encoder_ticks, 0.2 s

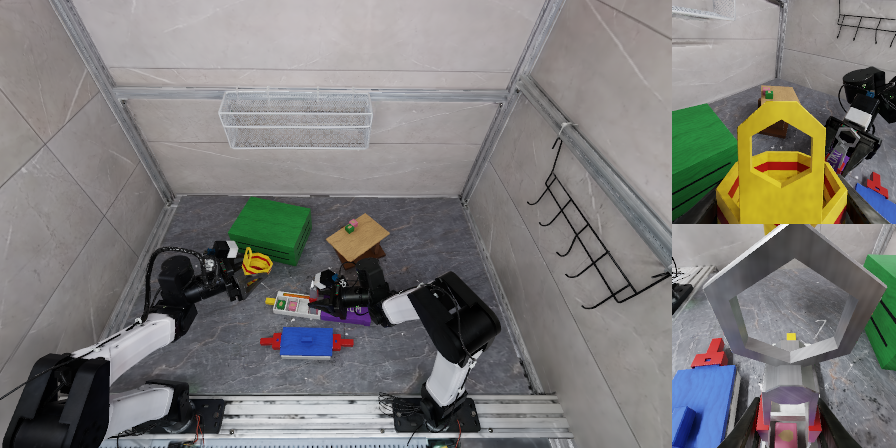R joints 30 100 33 38 -49 -23, 268 -7 84, 12 94 -32, 99 -13 0, 35. L joints -7 69 24 32 52 4, 298 136 199, 51 -85 -12, -85 -52 11, 67. Camera -138 -54 877, 65 -1 -76, -1 -100 1
2389,3188,2422,2479,1487,1787,35,1973,2830,2316,2414,2637,2098,67

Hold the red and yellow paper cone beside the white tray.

2389,3188,2422,2479,1487,1787,41,1973,2830,2316,2414,2637,2098,60
